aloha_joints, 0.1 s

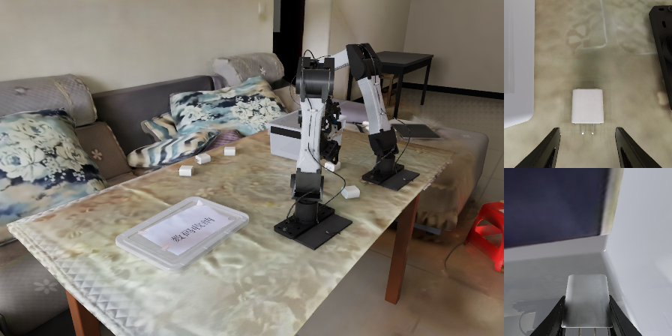R joints -13 116 93 -86 14 -17, 291 -339 95, -35 -16 -92, 12 -98 13, 42. L joints -56 93 45 -7 22 28, 158 -111 50, -1 -64 -77, -100 1 0, 61. Camera -533 988 553, 64 -66 -39, -71 -70 0
[-0.973, 1.618, 0.779, -0.130, 0.376, 0.495, 0.66, -0.234, 2.016, 1.619, -1.495, 0.237, -0.294, 0.45]

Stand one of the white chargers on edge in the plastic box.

[-0.975, 1.636, 0.781, -0.124, 0.367, 0.496, 0.65, -0.234, 2.015, 1.609, -1.489, 0.238, -0.293, 0.33]
